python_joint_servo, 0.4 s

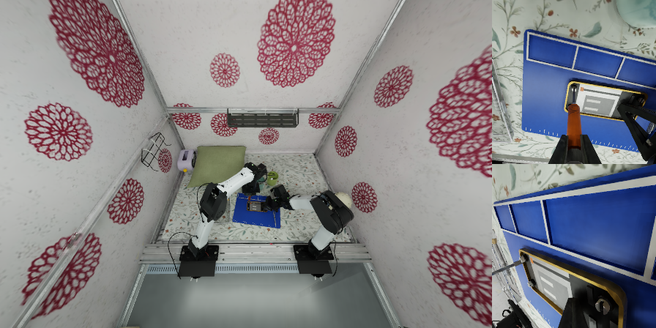R joints 30 100 38 4 -31 53, 262 -57 17, 15 67 -73, -19 -71 -68, 0. L joints -43 123 109 -80 0 -47, 291 31 114, -2 4 -100, 6 -100 -4, 14. Camera -127 64 887, 66 -1 -75, -1 -100 1
right.servo_j([0.518, 1.746, 0.667, 0.064, -0.546, 0.933])
right.gripper.move(0.000)
left.servo_j([-0.749, 2.141, 1.909, -1.399, 0.004, -0.812])
left.gripper.move(0.014)

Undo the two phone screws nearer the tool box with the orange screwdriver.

left.servo_j([-0.748, 2.125, 1.904, -1.395, 0.011, -0.810])
left.gripper.move(0.000)
